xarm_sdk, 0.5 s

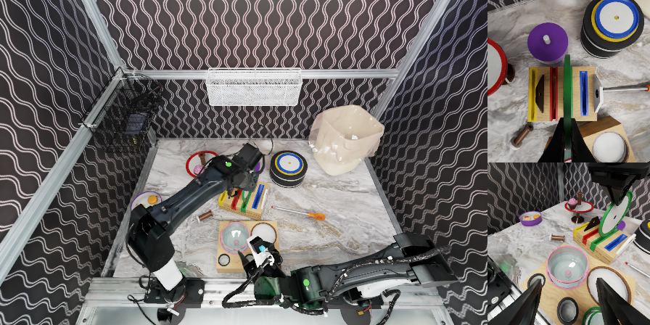R 96 45 169, 77 54 -35, 57 -82 0, 66. L 326 57 199, 47 -16 -87, -31 -95 0, 6. Camera -130 56 870, 63 1 -77, 1 -100 -1
right.set_servo_cartesian([96.1, 45.1, 168.8, 179.6, -69.6, 35.5])
right.set_gripper_position(610)
left.set_servo_cartesian([326.3, 56.9, 199.4, 179.9, -29.9, -18.0])
left.set_gripper_position(60)

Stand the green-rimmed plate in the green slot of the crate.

right.set_servo_cartesian([96.2, 45.0, 168.8, 179.4, -69.6, 35.6])
right.set_gripper_position(618)
left.set_servo_cartesian([326.2, 57.2, 190.4, 180.0, -29.8, -18.1])
left.set_gripper_position(0)
